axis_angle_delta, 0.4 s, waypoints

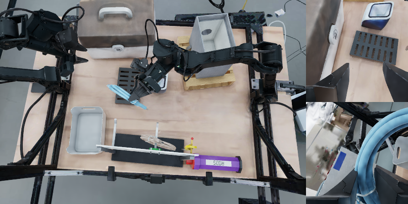R -107 98 258, -73 68 -9, 40 32 -86, 19. L 45 277 253, 16 -62 -77, -97 -24 -1, 39. Camera -307 12 942, 27 2 -96, 5 -100 0

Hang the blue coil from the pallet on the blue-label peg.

right position: -5.2 0.5 2.0; rotation: 0.49 0.36 0.79 24.8; gripper: 0.0
left position: 0.0 0.0 0.0; rotation: 0.79 0.53 0.31 0.7; gripper: 4.0
